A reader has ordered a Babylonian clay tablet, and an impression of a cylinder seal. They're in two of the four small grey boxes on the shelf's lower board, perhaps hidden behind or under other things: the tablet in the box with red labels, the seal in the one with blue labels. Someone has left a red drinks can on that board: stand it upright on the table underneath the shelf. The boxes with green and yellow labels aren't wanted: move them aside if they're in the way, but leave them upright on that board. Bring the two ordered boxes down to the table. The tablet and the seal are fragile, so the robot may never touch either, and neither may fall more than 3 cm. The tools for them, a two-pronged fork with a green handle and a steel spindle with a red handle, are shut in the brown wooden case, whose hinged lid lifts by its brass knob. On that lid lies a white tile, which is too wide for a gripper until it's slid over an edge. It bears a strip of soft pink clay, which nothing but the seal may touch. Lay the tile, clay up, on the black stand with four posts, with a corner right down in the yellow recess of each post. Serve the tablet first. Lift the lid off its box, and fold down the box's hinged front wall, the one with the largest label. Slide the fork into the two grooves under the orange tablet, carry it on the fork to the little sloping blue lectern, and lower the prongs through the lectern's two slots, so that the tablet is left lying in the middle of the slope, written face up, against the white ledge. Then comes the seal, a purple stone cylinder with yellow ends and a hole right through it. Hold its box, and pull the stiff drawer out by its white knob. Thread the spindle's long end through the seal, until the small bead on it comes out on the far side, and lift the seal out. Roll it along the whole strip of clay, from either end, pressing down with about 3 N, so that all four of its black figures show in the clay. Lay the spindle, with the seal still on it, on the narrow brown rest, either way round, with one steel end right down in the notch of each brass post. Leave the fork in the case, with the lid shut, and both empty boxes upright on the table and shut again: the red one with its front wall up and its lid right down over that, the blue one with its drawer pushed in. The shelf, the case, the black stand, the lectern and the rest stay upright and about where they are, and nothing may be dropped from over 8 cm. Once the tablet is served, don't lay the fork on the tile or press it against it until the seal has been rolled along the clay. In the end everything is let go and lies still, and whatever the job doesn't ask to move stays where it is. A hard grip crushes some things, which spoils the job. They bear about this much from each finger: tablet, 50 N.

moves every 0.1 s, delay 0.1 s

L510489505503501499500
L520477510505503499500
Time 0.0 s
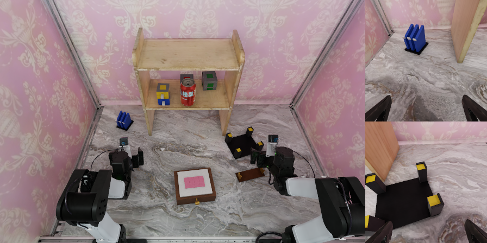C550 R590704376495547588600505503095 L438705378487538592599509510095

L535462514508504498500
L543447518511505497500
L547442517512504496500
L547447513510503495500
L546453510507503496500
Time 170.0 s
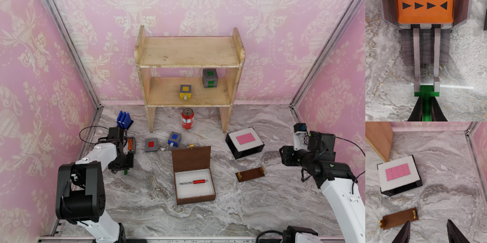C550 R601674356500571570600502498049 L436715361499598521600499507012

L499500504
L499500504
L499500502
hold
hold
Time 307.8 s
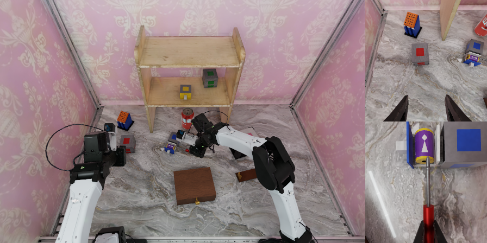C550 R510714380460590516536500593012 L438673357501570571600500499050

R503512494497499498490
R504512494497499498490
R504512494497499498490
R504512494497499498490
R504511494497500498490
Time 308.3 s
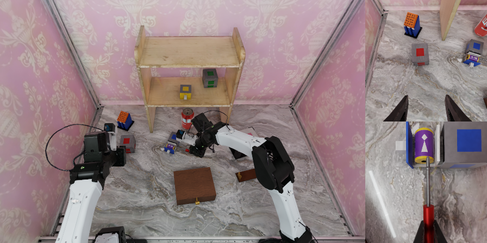C550 R510714380459590516536500593012 L438673357501570571600500499050

R505511495497500497490
R505511495497500497490
R505510495498500497490
R505510495498501497490
R505510495498501497490
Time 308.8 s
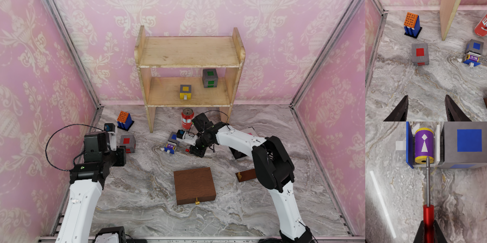C550 R510714380458590515535500594012 L438673357501570571600500499050

R505510494497501496490
R505509494497501496490
R505509494497501496490
R505504493497501496490
R505498492497501496490
R508495491497501496490
R510492490498501497490
R515493488498501497490
R520494487498501497490
R516491490
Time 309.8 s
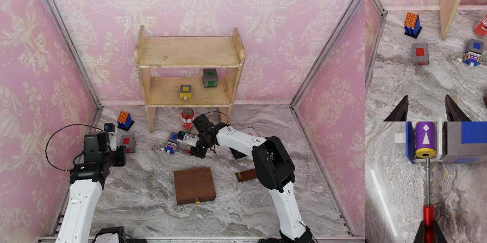C550 R514720375464593509536505593012 L438673357501570571600500499050

R506476503505500503490
R505478504506501503490
R507480504506501503490
R506480504505501503490
R506482505505501502490
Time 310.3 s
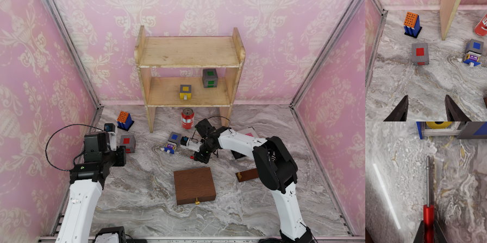C550 R516720374463592509535504594012 L438673357501570571600500499050

R506485505504501502490
R507487504504501502490
R508488504504502502490
R507488504503502501490
R508488504503502500490
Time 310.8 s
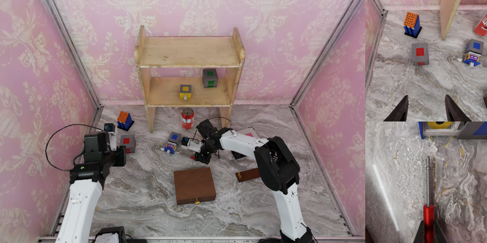C550 R516720374461591511534504594012 L438673357501570571600500499050

R508488504502502500490
R508488504502502500490
R507488504502502500490
R507488504502502500490
R507488504503502500490
R504488504503501500490
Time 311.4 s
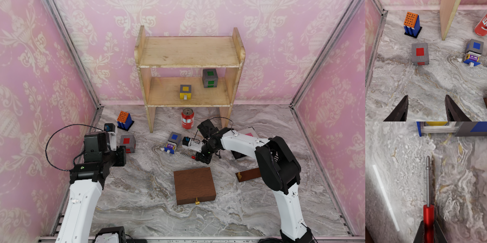C550 R518720374461592511535504594012 L438673357501570571600500499050

R499488504503500501490
R494488504503499502490
R492488505503499503490
R492488505504499503490
R492488506504500503490
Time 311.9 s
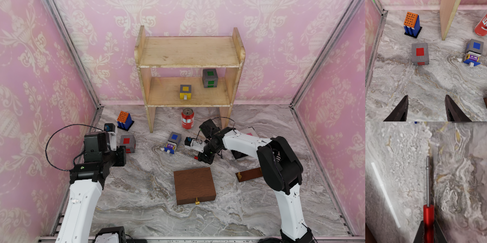C550 R521720373464593510536504593012 L438673357501570571600500499050

R493489506503500503490
R493492506503500503490
R494495505502500502490
R496498503
R496499502
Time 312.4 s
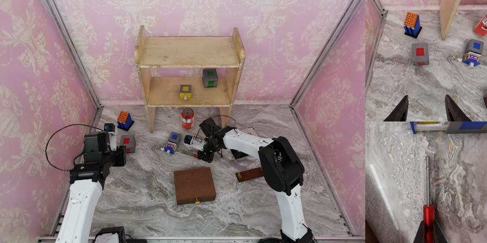C550 R520717375463592513536502593012 L438673357501570571600500499050

R497500501
R498501500
R499501499
R499502498
R499502498
R499502498
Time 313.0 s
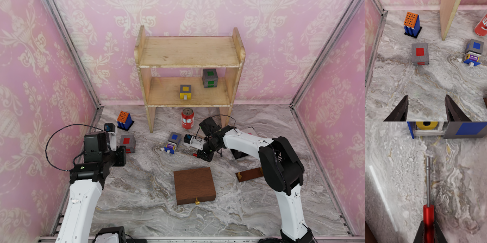C550 R519717376462591514536501593012 L438673357501570571600500499050

R500502499
R500502499
R498502500
R495502501
R493502502
R492504502
R494508501
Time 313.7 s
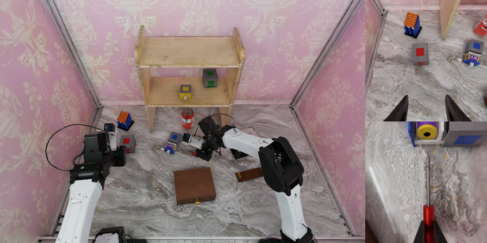C550 R516714377460590516536499593012 L438673357501570571600500499050

R495513499497500498490
R496517498496500497490
R497519497495500497490
R499519497495501496490
R502518496495501496490
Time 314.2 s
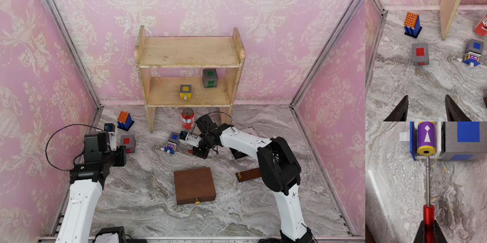C550 R513713378459589517535499594012 L438673357501570571600500499050

R504517496495501496490
R504517495495501496490
R504517496496501497490
R505518496496500497490
R504516496496500497490
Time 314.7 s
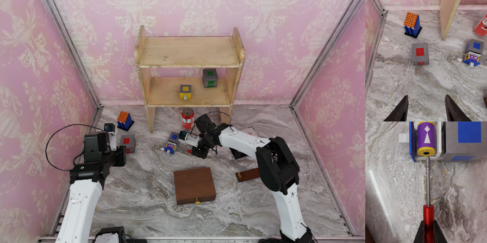C550 R513714378459590516536500593012 L438673357501570571600500499050

R504511496497500497490
R503505498
hold
R500498502
R500498502
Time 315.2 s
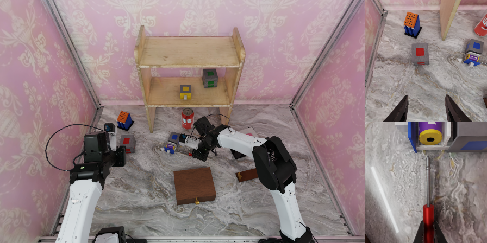C550 R514718377462592513536502593012 L438673357501570571600500499050

R500498502
R500498501
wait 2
R499499501
R498499501
R497499501
R497500501
R497502500500501500490
R497503500
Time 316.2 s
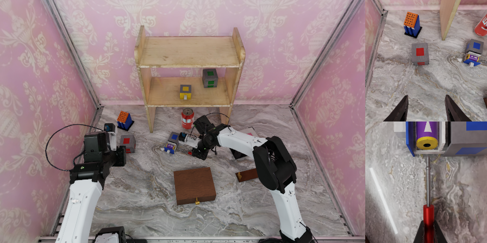C550 R513716378461591514536501593012 L438673357501570571600500499050

R496505499
R496504500
R496505500
R496505500
R497505499
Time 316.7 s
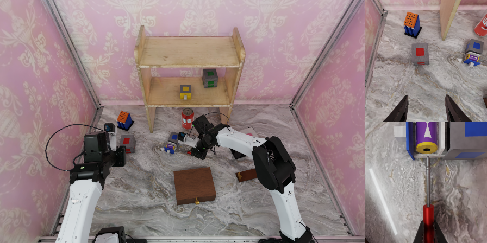C550 R512716378461591515536500593012 L438673357501570571600500499050

R498505499
R499505498
R500504498
R500504498
R500503499
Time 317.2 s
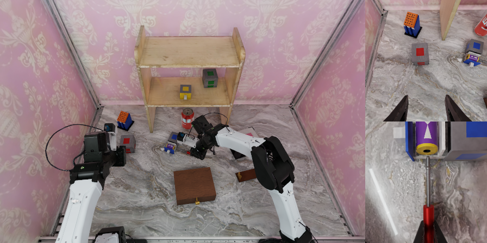C550 R512717378462591514537501593012 L438673357501570571600500499050

R500502499
hold
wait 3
R500500500500501499490
R499500501
R498500501499500498490
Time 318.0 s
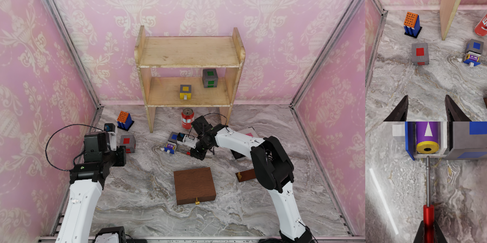C550 R512718378462592514537501593012 L438673357501570571600500499050

R497499502
hold
hold
hold
hold
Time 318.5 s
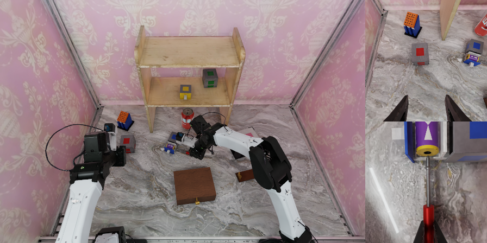C550 R511717378464592513537501593012 L438673357501570571600500499050

hold
hold
R499500501
R498500502
R498501502
R497500501
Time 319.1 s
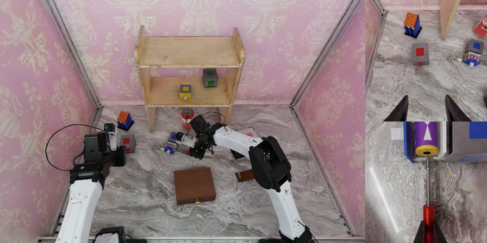C550 R510717379464592513537501593012 L438673357501570571600500499050

R498500500
R497500501
R497500501
R497500501
R497501501
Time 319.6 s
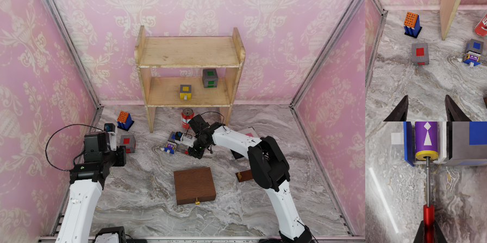C550 R509717379464592513537501593012 L438673357501570571600500499050

R497501501
R498501501
R498501501
R498501500
R498501501
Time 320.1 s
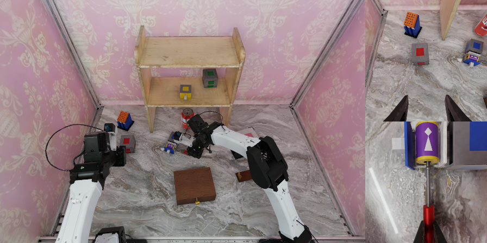C550 R508717380463592513537501593012 L438673357501570571600500499050

R499501500
hold
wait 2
R499501500
R498501501
R496501502499499499490
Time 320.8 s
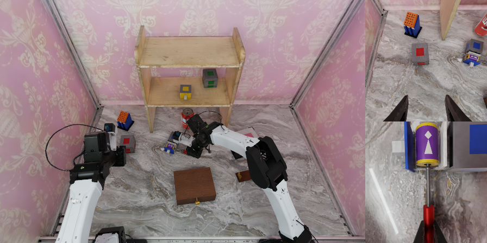C550 R507717380463592513537501593012 L438673357501570571600500499050

R495501503
R494501503
R494502501
R493502501
R493502501
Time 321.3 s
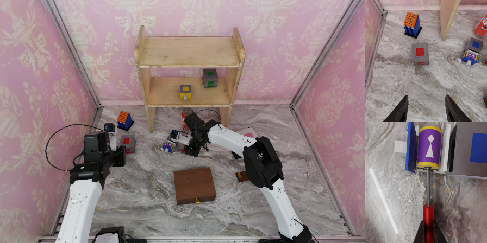C550 R504717382464592513536501593012 L438673357501570571600500499050

R492502501
R493502501
R493502500
R493502500
R493502500
